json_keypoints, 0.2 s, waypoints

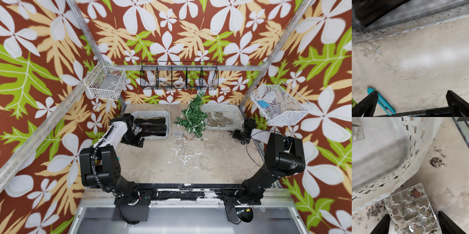R 381 -426 15, 37 -18 -91, -45 -89 -1, 67. L 285 338 98, -1 1 -100, -25 -97 0, 90. Camera -47 67 800, 63 0 -78, 0 -100 0
{"right": {"points": [336.6, -405.1, 124.7, 400.7, -387.2, 15.8, 361.6, -465.2, 14.9]}, "left": {"points": [285.7, 337.5, 218.4, 270.8, 284.9, 98.2, 298.2, 391.7, 98.6]}}

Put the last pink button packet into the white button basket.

{"right": {"points": [340.7, -404.4, 111.5, 394.8, -400.5, 1.0, 370.6, -449.7, 1.1]}, "left": {"points": [285.7, 337.3, 218.4, 270.6, 284.6, 98.2, 298.2, 391.5, 98.6]}}
